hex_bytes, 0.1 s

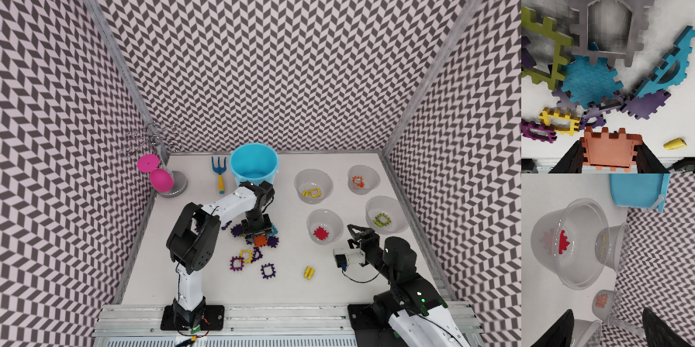R 296 735 323, -34 44 83, -18 -90 41, 63. L -13 830 351, 14 96 -23, 97 -8 23, 48. Camera 892, -1 78 63, 100 1 0

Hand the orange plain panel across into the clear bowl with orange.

9308A88757388B57C550379C924822805751672A79
